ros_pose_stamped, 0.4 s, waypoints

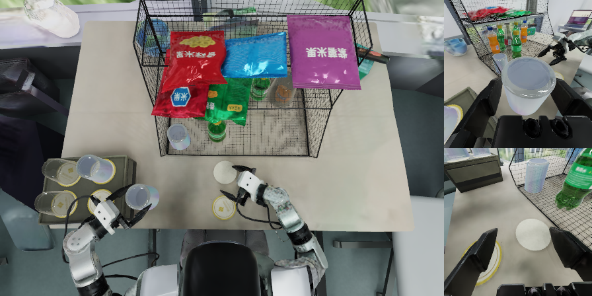R 246 -23 49, 40 81 -43, 88 -47 -5, 81. L 191 222 167, 64 -71 -30, -74 -67 0, 67. Camera 136 -3 843, 26 0 -96, -3 -100 -1
right_pose: {position: {x: 0.2461, y: -0.0230, z: 0.0495}, orientation: {x: -0.733, y: -0.424, z: -0.444, w: 0.293}}
right_gripper: {position: 0.0815}
left_pose: {position: {x: 0.1907, y: 0.2217, z: 0.1666}, orientation: {x: 0.738, y: -0.329, z: 0.539, w: 0.239}}
left_gripper: {position: 0.0673}

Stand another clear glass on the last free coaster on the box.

right_pose: {position: {x: 0.2525, y: -0.0287, z: 0.0371}, orientation: {x: -0.791, y: -0.369, z: -0.434, w: 0.221}}
right_gripper: {position: 0.0820}
left_pose: {position: {x: 0.1846, y: 0.3035, z: 0.1938}, orientation: {x: 0.786, y: -0.199, z: 0.566, w: 0.150}}
left_gripper: {position: 0.0562}
